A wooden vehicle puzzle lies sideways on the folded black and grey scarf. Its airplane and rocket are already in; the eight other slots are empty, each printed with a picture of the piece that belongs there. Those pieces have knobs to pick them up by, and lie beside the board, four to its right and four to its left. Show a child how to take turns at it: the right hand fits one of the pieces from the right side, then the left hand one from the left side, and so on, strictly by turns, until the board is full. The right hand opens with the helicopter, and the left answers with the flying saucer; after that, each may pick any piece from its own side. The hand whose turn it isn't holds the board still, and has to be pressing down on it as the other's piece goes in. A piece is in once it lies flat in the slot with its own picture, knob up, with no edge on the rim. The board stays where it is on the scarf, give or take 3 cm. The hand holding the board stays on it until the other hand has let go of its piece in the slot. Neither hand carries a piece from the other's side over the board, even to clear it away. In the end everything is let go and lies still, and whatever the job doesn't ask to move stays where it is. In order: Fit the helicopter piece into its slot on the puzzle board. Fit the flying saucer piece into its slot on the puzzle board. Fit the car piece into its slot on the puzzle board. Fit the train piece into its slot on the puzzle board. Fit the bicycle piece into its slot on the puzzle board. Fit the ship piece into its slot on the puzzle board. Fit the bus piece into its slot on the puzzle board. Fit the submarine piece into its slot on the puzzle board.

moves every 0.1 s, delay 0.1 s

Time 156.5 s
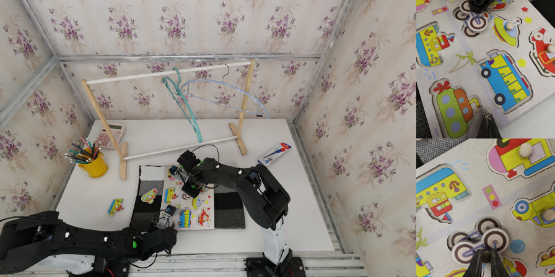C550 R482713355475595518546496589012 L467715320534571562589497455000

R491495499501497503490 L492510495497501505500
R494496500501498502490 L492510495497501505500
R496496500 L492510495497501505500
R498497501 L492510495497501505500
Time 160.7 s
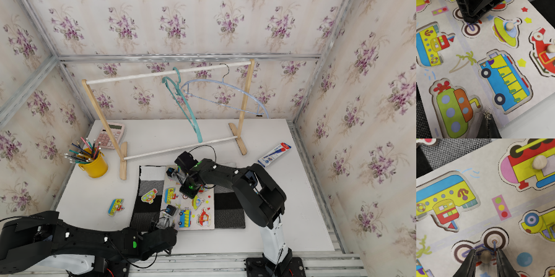C550 R479714355473595516541496591025 L468715320534571562589497455000

R499491501502500502500 L492510495497501505500
R499484501503500503500 L492510495497501505500
R498477502504500505500 L492508496497501505500
R498469502506500506500 L493507496497501504500
R498462502507500507500 L496492498499501497500
R499459501507500508500 L499478500500502490500
R503467499506501507500 L499464500502502483500
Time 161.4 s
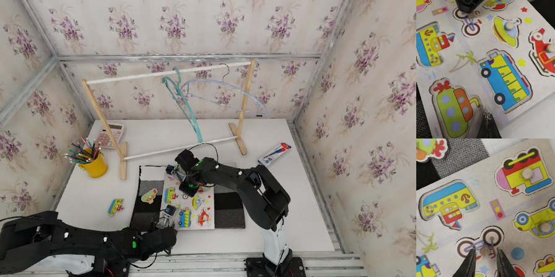C550 R478709356469593520542494591025 L467714319535571561589496454000

R507476497504502506500 L502453502505501478500
R514484495503503508492 L499454507505499483514
R518487495504504510492 L493462511503499491507
R521487496505505512490 L479473516499498501507
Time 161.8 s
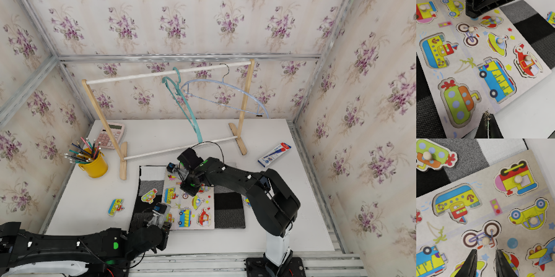C550 R480704353465591522542494591020 L465705318546565560586482453006

R521484499506506514495 L471476518497499506500
R512484503506505512500 L481475514499500503500
R510487503506505512500 L480476513499502503505
R509490503506504512500 L476480514499503504505
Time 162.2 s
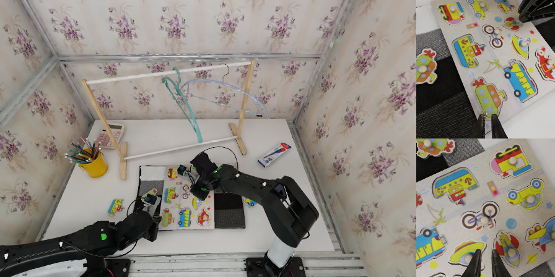C550 R487703351460588525545495589013 L455703322539571558590485458010

R513493500505505511500 L472479518499502503500
R514493501506505512494 L471478519500503503506
R513493502507505512494 L472479518501506503506
R513494502507505512500 L474481518501506504500
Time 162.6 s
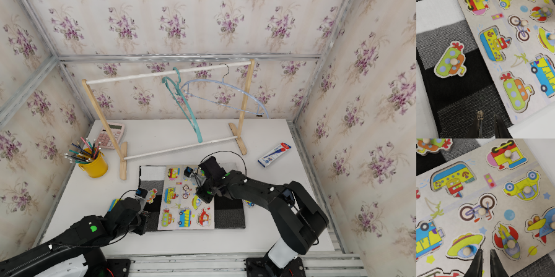C550 R492705350455585528548496588008 L442703326531579553592489463017

R512495502507505512494 L474482519502507504505
R510496503507505513494 L475483521502508504505
R509496503507504513500 L475483523504508503500
R507496504507504512500 L474487524504509504506
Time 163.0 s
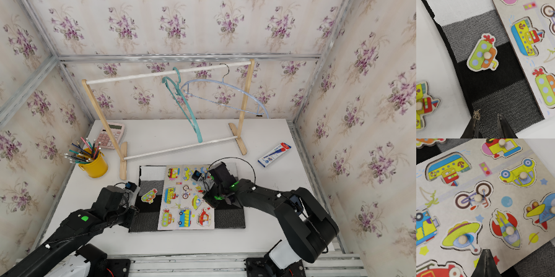C550 R497708348451581532552497586000 L429704330524584548594492466022

R505496505507504511500 L473488525505509505506
R503495505507503511500 L472488528506508506500
R501492506506503509500 L473488530507508506500
R499489506505502507500 L475489530507508506500
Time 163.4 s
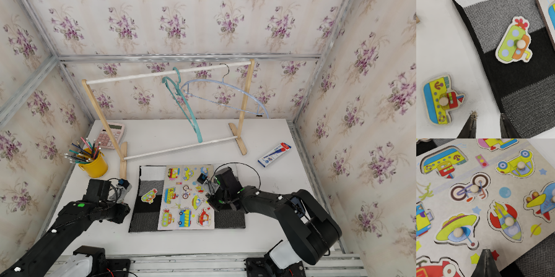C550 R500712347447578535553499585000 L418708332520590539594494466028

R497486506505502506500 L478488530509507506500
R498488505504502505500 L481487531510506506500
R499489505504502505500 L486484529512505505500
R499489504504502505500 L488484529512504504500
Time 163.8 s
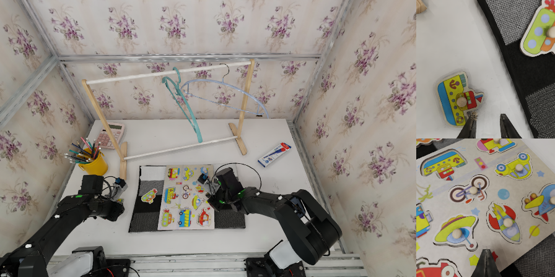C550 R500711348446576536554498584000 L412712334517593533593496463028

R500491503503502504500 L488484528512503504500
R501495502501502503500 L488485528511502504500
L489485527511502504500
L489485528511502504500
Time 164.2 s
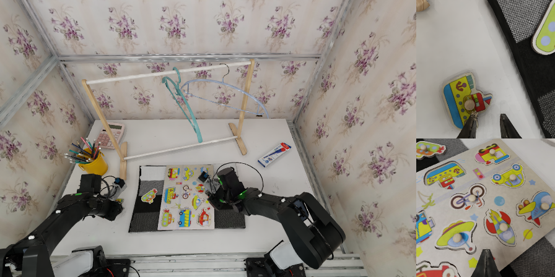C550 R499708349443572539555498583000 L410713335516593532592497461028

R501502499 L488485527511501504500
L487486527511501504500
L489484526511501504500
L491483526511501503500
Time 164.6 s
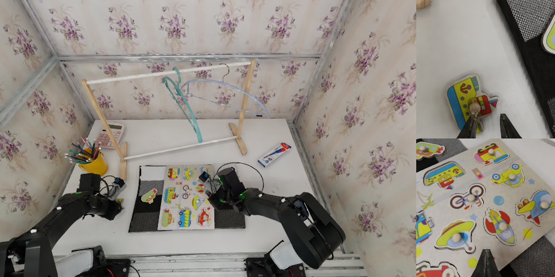C550 R499709349443572539556499583000 L408715336515594531592498460028

L493481525511501503500
L493481524512500503500
L493481524512500503500
L493481523511500503500
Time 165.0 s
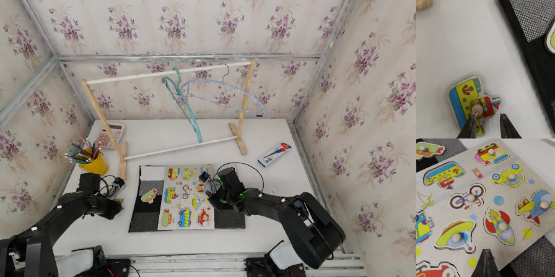C550 R499709349443572539556499583000 L407715337515594531592499460028

L494482520510500502500
L495487515508500502500
L498494507504500501500
hold
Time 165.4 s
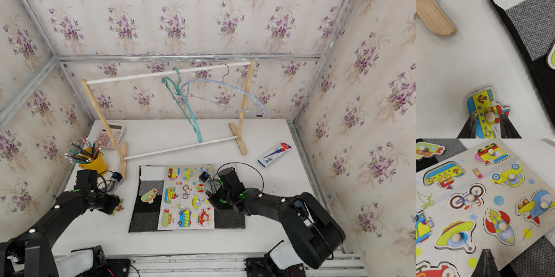C550 R499709349443572539556499583000 L406710343514591540592504460028

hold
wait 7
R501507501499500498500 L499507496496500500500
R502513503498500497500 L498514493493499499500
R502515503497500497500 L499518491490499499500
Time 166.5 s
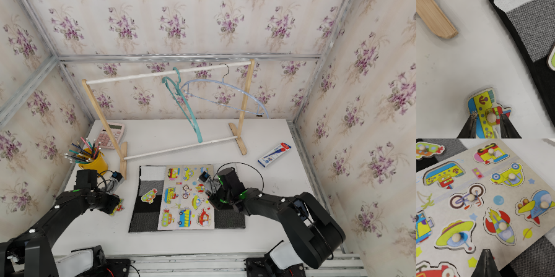C550 R499709349444573539556499583000 L406711343514591539592504460028

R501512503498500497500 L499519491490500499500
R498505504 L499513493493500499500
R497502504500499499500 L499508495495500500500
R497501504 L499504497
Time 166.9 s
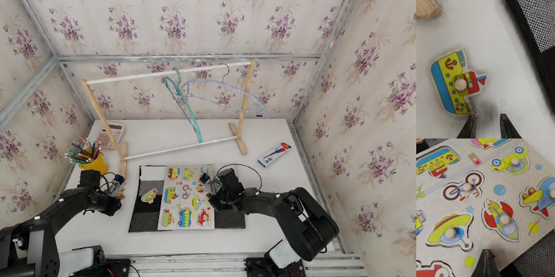C550 R501714348446576536556501583000 L406716340515594531591499460028

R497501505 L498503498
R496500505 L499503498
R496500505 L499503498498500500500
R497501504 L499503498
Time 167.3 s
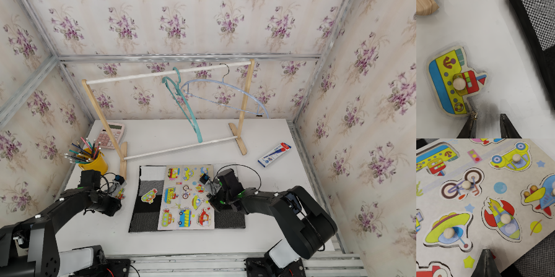C550 R501715348446576536556501583000 L406717340515594530592499460028

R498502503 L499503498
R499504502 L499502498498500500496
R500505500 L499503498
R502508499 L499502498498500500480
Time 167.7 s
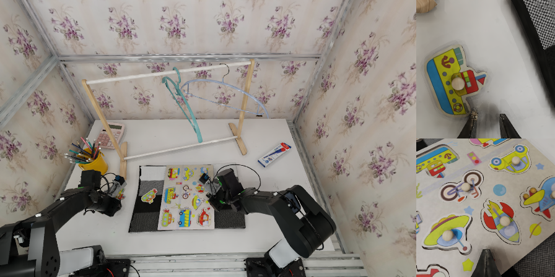C550 R500715349446576536556501583000 L406717340515595529592498460026

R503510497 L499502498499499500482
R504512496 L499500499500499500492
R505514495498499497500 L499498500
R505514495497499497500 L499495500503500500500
